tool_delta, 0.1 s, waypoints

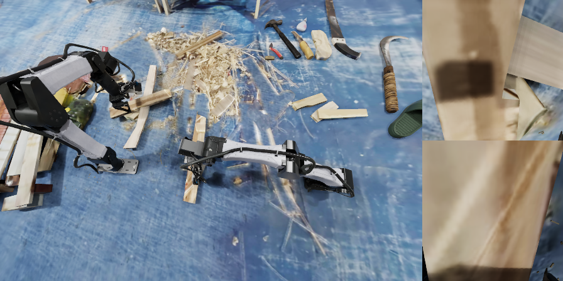R -102 689 145, -36 93 5, -93 -36 7, 77. L -450 628 424, 7 99 -9, 30 -11 -95, 86. Camera 716, -4 94 33, 100 4 0

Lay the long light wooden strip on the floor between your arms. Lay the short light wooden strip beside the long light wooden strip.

R494499489502501502501 L501496526506500499501
